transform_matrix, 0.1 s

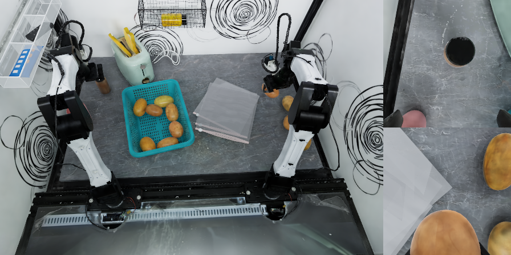R 430 -367 119, 24 11 -96, 28 -96 -4, 55. L 479 423 168, 41 9 -91, 20 -98 0, 91. Camera -198 27 901, 49 -3 -87, -5 -100 1
right matrix: 0.928 0.285 0.240 0.430 0.266 -0.958 0.108 -0.367 0.260 -0.037 -0.965 0.119; gripper: 0.055
left matrix: 0.888 0.204 0.412 0.479 0.185 -0.979 0.085 0.423 0.420 0.001 -0.907 0.168; gripper: 0.091

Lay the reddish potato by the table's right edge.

right matrix: 0.933 0.258 0.249 0.437 0.247 -0.966 0.077 -0.397 0.261 -0.011 -0.965 0.093; gripper: 0.018
left matrix: 0.889 0.204 0.411 0.479 0.185 -0.979 0.084 0.422 0.419 0.001 -0.908 0.168
